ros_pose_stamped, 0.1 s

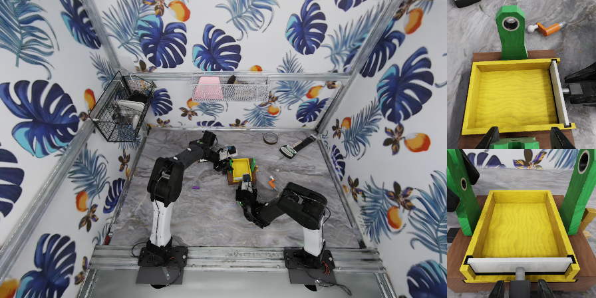R 332 -46 50, 94 8 -33, 8 -100 -1, 30. L 407 20 105, 2 -78 -62, -100 -3 1, 45. Camera -137 54 907, 63 0 -78, 1 -100 0
right_pose: {position: {x: 0.3317, y: -0.0459, z: 0.0498}, orientation: {x: -0.814, y: -0.030, z: -0.580, w: 0.027}}
right_gripper: {position: 0.0299}
left_pose: {position: {x: 0.4066, y: 0.0204, z: 0.1055}, orientation: {x: 0.647, y: -0.627, z: 0.308, w: 0.306}}
left_gripper: {position: 0.0454}

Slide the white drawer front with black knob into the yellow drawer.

right_pose: {position: {x: 0.3216, y: -0.0479, z: 0.0605}, orientation: {x: -0.813, y: -0.029, z: -0.581, w: 0.027}}
right_gripper: {position: 0.0316}
left_pose: {position: {x: 0.4116, y: 0.0359, z: 0.1196}, orientation: {x: 0.656, y: -0.624, z: 0.309, w: 0.290}}
left_gripper: {position: 0.0464}
